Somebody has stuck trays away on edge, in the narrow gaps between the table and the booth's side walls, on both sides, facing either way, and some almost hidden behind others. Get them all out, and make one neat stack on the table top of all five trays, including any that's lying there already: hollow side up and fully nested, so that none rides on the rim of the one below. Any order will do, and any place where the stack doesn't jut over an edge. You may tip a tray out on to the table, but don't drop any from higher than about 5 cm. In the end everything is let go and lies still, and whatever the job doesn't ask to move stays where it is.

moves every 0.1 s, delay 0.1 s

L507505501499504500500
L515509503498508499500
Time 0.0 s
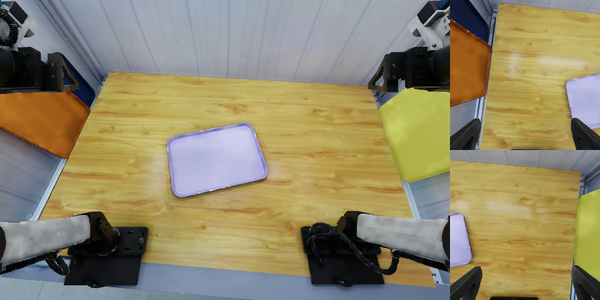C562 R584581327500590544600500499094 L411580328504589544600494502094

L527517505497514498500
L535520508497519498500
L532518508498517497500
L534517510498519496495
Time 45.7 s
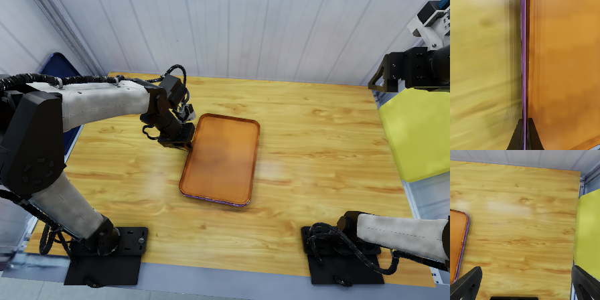C562 R584581327500590544600500499094 L472646325536593488591463483004

L502498501
L502498501
L502499501
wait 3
L501499501501501499514
L501499500501500499506
L500500501
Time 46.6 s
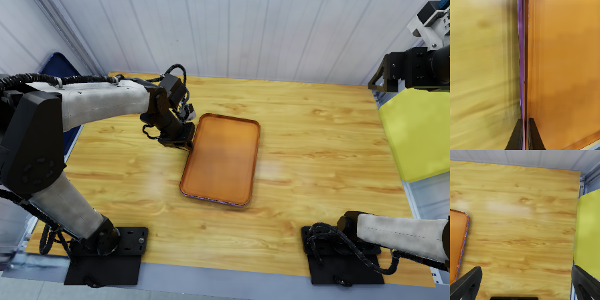C562 R584581327500590544600500499094 L473646325538592488590461484013

L498501501
L497501500
L497501500
L497501500
L497501500501500502516
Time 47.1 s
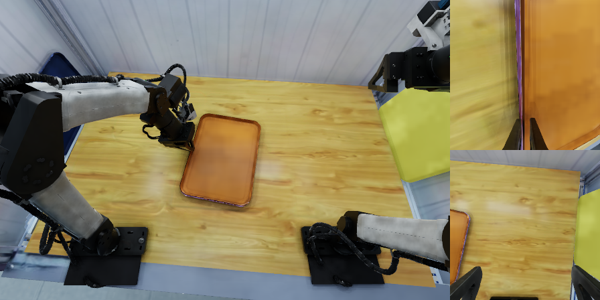C562 R584581327500590544600500499094 L473645325538592488590460484009

L497501500501500502516
L497501500501500502508
L497501499
L498501499
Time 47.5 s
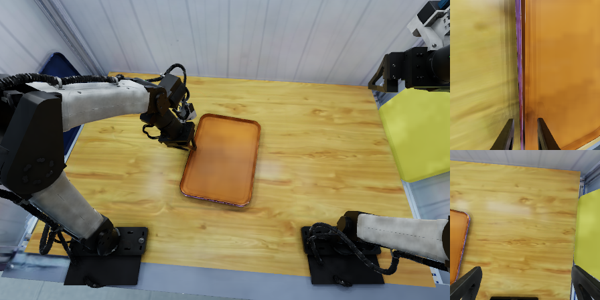C562 R584581327500590544600500499094 L473646325538592489591461483025

L498501498
L499500498500500500509
L500499499500500500509
L501498500500500500505
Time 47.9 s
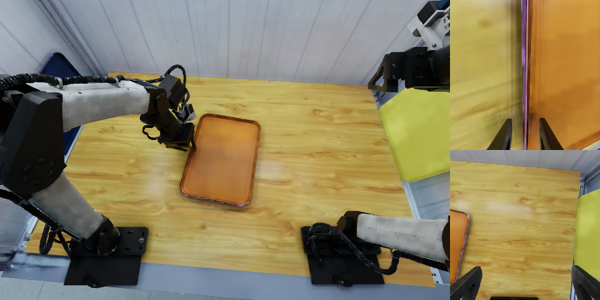C562 R584581327500590544600500499094 L472646324536592488591462484033

L501498501
L501498501
L501498501
L500494501
L499491502
L496485503
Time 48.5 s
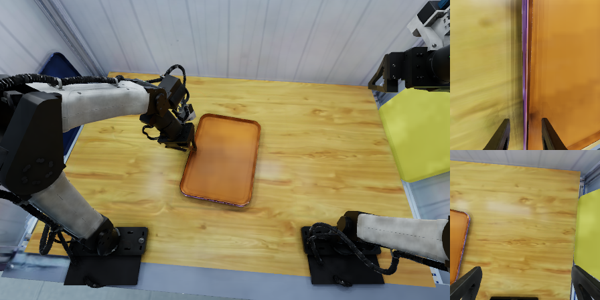C562 R584581327500590544600500499094 L472646325537592489591462483033

L494480503
L486476505501501504500
L480475506501501507500
L469476507502501513506
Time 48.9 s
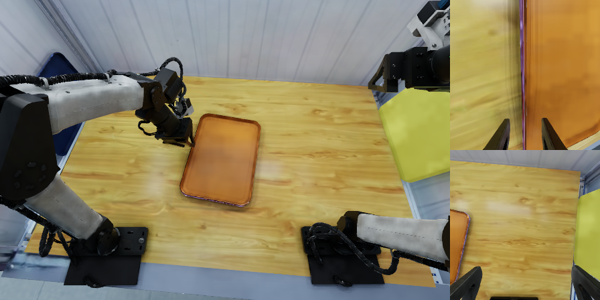C562 R584581327500590544600500499094 L470640327536593492591463482033

L461478508502501518506
L466485504501501517500
L463485505501501519500
L459485506502501521500
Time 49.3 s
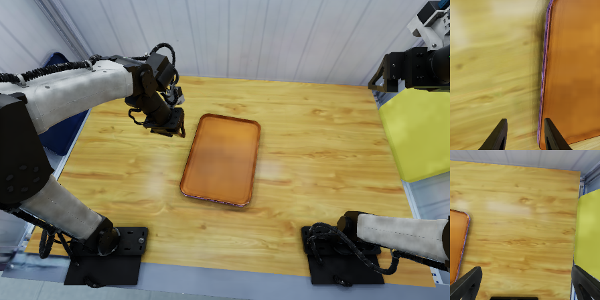C562 R584581327500590544600500499094 L462634331523597497595477480039

L463485507502501519500
L459484508503501520508
L456482508503501522508
L461483507502501520500
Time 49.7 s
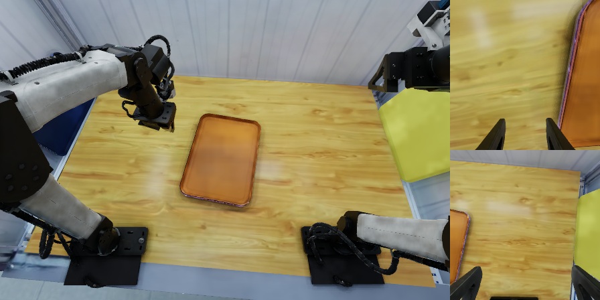C562 R584581327500590544600500499094 L453630335506600502598495479046

L459481509503501521505
L456480510504501523500
L461483508503500520500
L458482509503500522500
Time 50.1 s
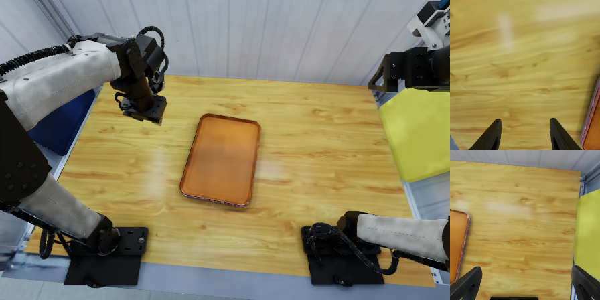C562 R584581327500590544600500499094 L443626339488599508597513479051

L456480510503500523500
L460482509503500521500
L458481511503500522508
L456480511503501524508
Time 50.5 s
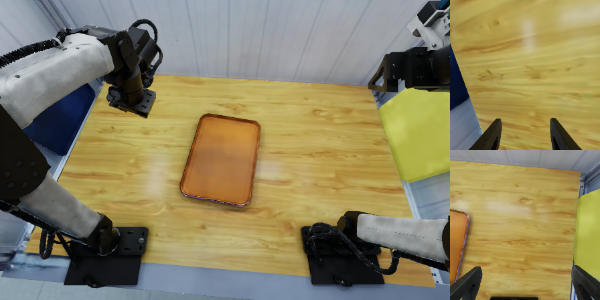C562 R584581327500590544600500499094 L433622342472595514593531481054

L461481511503501521500
L459480512504500522500
L456478514504500524500
L462479514505500521500
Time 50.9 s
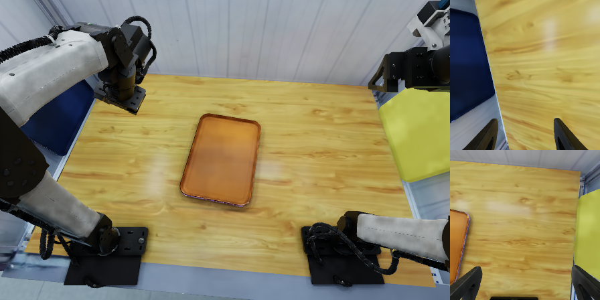C562 R584581327500590544600500499094 L424618345457589517587546481058

L460477517506500522508
L459475520507501523508
L463477518507501521500
L461476519508500522500
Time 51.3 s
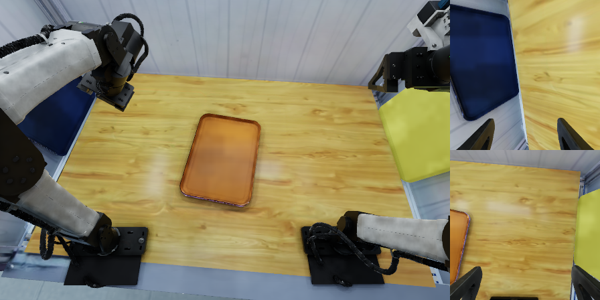C562 R584581327500590544600500499094 L412613349440577521575563483066

L460475518508500524500
L464478515507500521500
L465479514506500521508
L469480514506500519508
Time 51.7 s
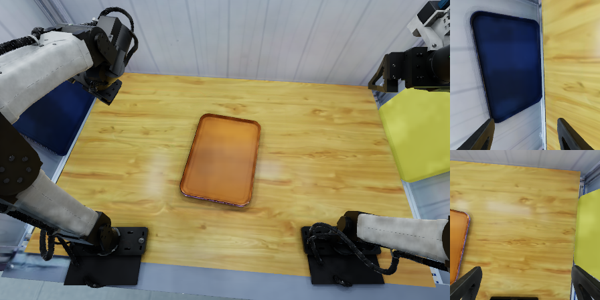C562 R584581327500590544600500499094 L403609353428565526563576486069

L472481513506500518500
L475483511506499516500
L479484510506499514500
L482485508505498512500
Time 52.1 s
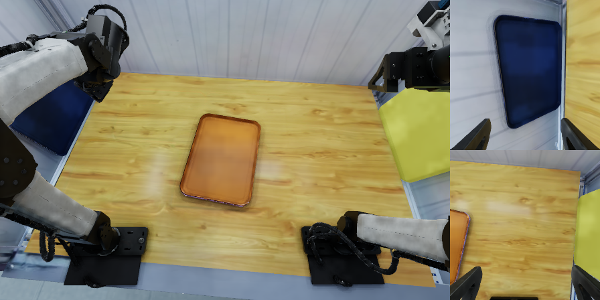C562 R584581327500590544600500499094 L396606356421554530553584487073

L484486507505498510500
L485487506505498509500
L486489505504498509500
L486489504504498508500
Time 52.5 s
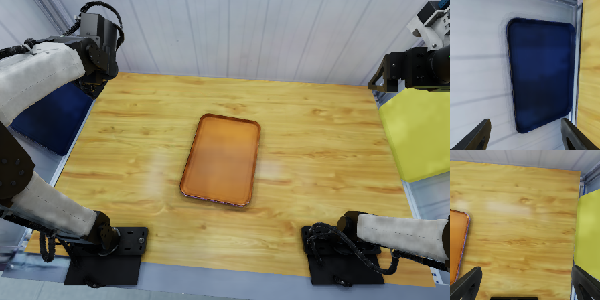C562 R584581327500590544600500499094 L393604358419549532548587489073

L487490504504498508500
L489491502504497506500
L492492501504497505500
L494493501504497504500
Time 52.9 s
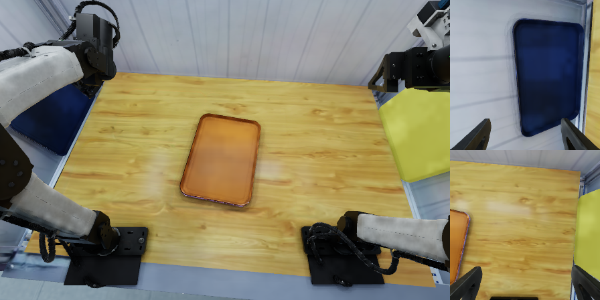C562 R584581327500590544600500499094 L391604359417545532545589489073

L494494500503497504500
L494495500503497503500
L494495499503497503500
L495496499502498503500
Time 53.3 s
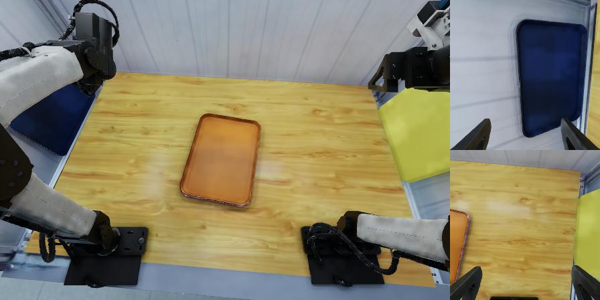C562 R584581327500590544600500499094 L390603359416544532543590491073

L497498499
L499498500
hold
hold
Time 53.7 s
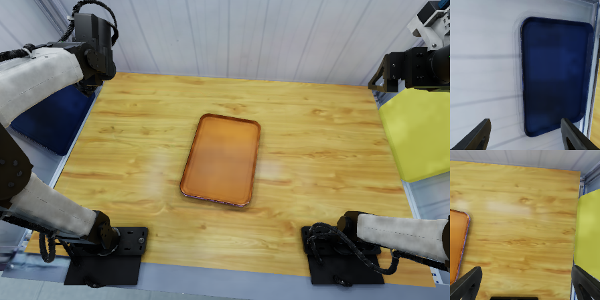C562 R584581327500590544600500499094 L389602359415542532541591493073

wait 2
L496502500500498500500
L491504501499497500500
L481508502498494500485
L474511504497491500485
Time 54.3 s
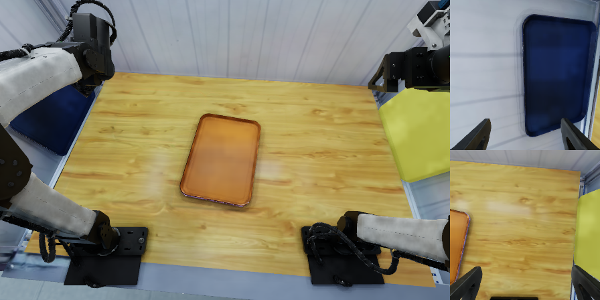C562 R584581327500590544600500499094 L387602358414541530541591494067

L470515507496490500480
L470520509495489501487
L471524507494489500481
L471524506493489500487
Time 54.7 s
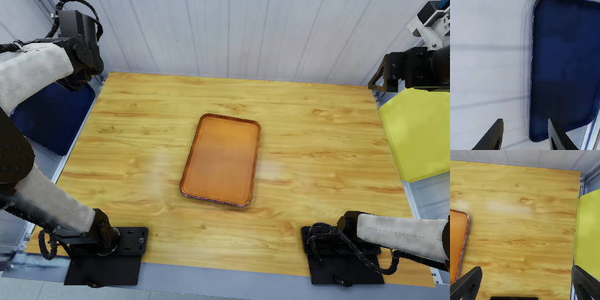C562 R584581327500590544600500499094 L377604360411540519541591498041

L473522505494490500485
L475520504494491500491
L484518503494494500495
L488518503495496499500
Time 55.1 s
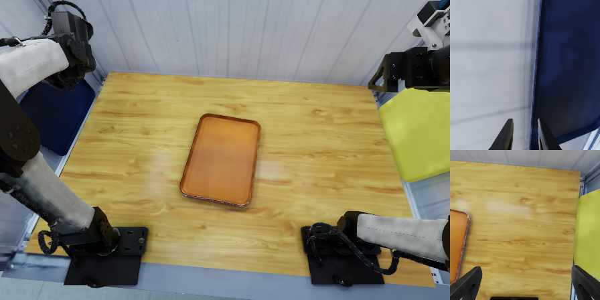C562 R584581327500590544600500499094 L368607361409540510540592500026

L490518503495498499500
L488518504496498499500
L488519505496499499500
L491519507496500499500
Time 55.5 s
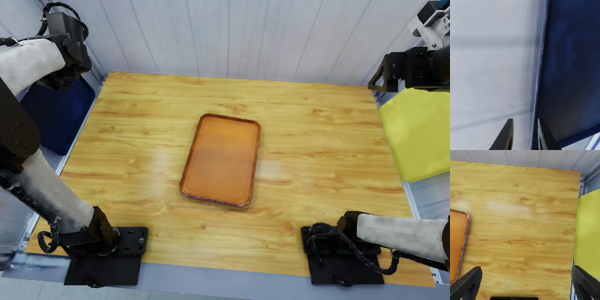C562 R584581327500590544600500499094 L365607360409540507540592500026

L493519508496501499500
L493521508496501498500
L493523508495501498500
L493525507495501498500
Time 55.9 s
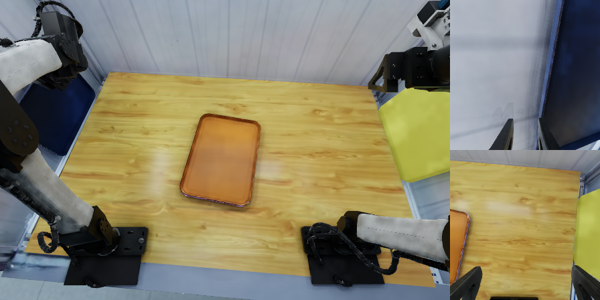C562 R584581327500590544600500499094 L362607360408539507539592501026

L494525507495502497500
L497524507495502497500
L499525507495502497500
L501525507495502497500
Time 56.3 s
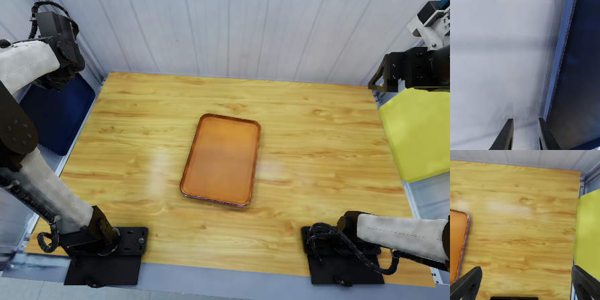C562 R584581327500590544600500499094 L361607361408538507538592501026

L501525506495502497500
L501526506495502496500
L501526506495502496500
L502523505495502497500
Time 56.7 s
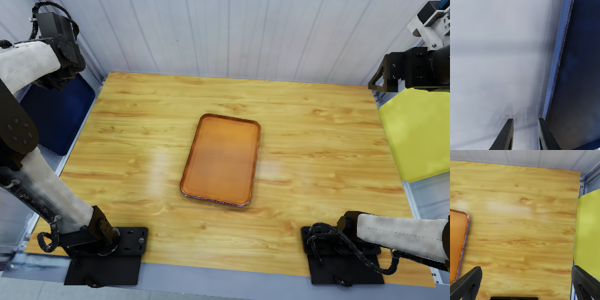C562 R584581327500590544600500499094 L360608361408538506538593500025

L502518503496502497500
L502518503496502496500
L501517502497502496500
L501517502497502496500
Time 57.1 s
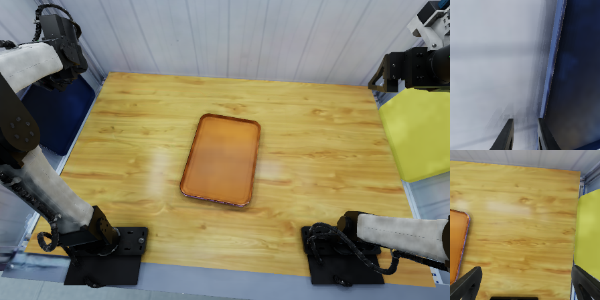C562 R584581327500590544600500499094 L360608362407537506537593500025

L502516502497502496500
L501516502497502496500
L501516502497502496500
L502516502497502496500
L501516502497502496500
L501517502497502496500
L501516502497502496500
L501516502497502496500
L502516502497502496475
L502516502497502496475
L501510500498501497492
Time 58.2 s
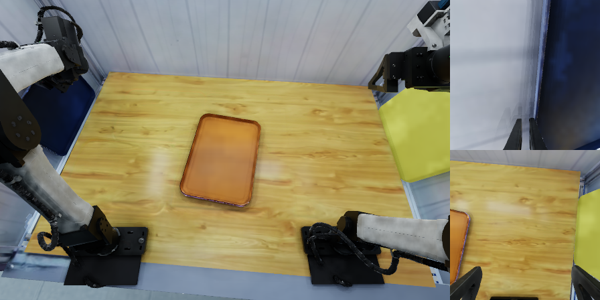C562 R584581327500590544600500499094 L361611362408538506538592498000

L501505499498501497500
L501505499498501498500
L501504499
L502494499
L502484499
L503463499
L505443499
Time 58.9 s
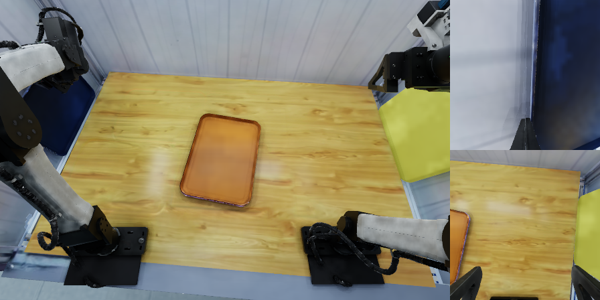C562 R584581327500590544600500499094 L361611362410542506542591494000

L505432499
L503426497505497505500
L507440492504497503500
L511453489504497500500
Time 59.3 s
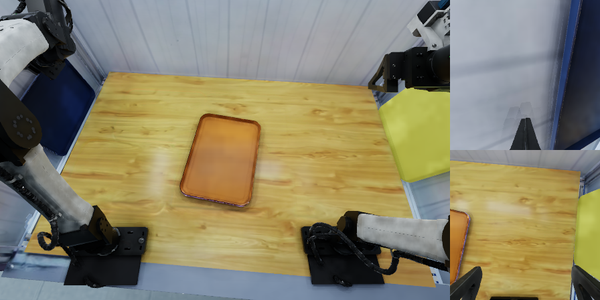C562 R584581327500590544600500499094 L362598364412547507546588493000

L523469485504498494500
L535478484505499489500
L544484483506500484500
L547486482507500482500
